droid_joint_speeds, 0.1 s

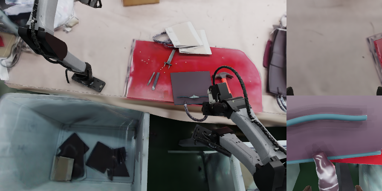R joints 39 56 30 -56 3 14, 127 -294 21, 15 6 -99, 40 -91 1, 48. L joints 13 78 98 -83 6 11, 281 432 275, 46 0 -89, 1 -100 1, 93. Camera -188 -77 826, 28 15 -95, 44 -90 -1

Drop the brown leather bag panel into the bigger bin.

[0.00, -0.01, 0.00, 0.00, 0.00, 0.01, 0.50, 0.00, 0.00, 0.00, 0.00, 0.00, 0.00, 0.00]
